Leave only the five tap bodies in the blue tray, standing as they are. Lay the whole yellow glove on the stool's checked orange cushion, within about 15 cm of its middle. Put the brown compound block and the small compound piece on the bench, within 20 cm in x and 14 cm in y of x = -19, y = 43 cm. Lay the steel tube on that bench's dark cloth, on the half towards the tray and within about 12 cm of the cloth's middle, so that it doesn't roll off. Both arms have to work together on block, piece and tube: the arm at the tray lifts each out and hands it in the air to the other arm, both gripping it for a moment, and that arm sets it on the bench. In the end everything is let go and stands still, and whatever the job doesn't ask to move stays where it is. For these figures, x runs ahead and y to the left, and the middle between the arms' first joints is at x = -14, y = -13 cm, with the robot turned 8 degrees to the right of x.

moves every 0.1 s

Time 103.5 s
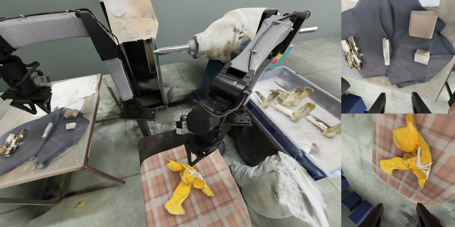C552 R513606279474586457574547548050 L375587324472595486593530521038

done
